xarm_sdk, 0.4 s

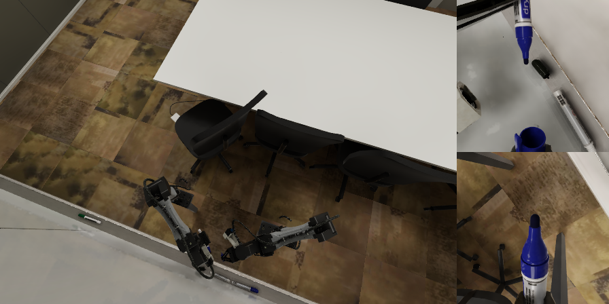R 166 -47 88, -9 22 -97, 78 -59 -21, 13. L 195 73 129, 54 -60 -59, -33 50 -80, 16. Camera 92 55 1305, -33 -12 -94, -34 94 0
right.set_servo_cartesian([166.0, -47.1, 88.0, -168.0, -6.9, 51.5])
right.set_gripper_position(118)
left.set_servo_cartesian([195.4, 73.4, 128.7, -126.6, 4.0, -141.0])
left.set_gripper_position(149)

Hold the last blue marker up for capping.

right.set_servo_cartesian([131.5, -1.0, 125.2, -149.6, -3.1, 37.8])
right.set_gripper_position(0)
left.set_gripper_position(0)
